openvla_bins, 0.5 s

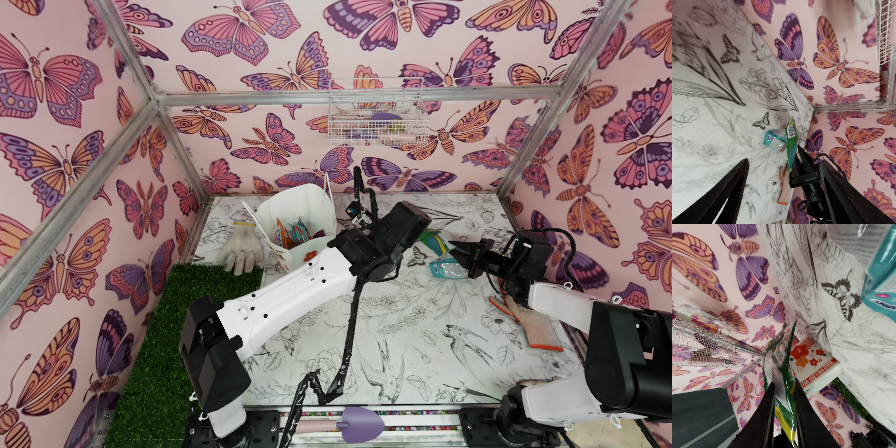R 315 61 778, -67 -33 67, -20 94 27, 19. L 139 22 658, 33 -19 93, 59 -72 -36, 72. Camera 798, -1 -64 -77

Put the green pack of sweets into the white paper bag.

131 127 127 128 126 131 37 152 135 139 134 140 118 198
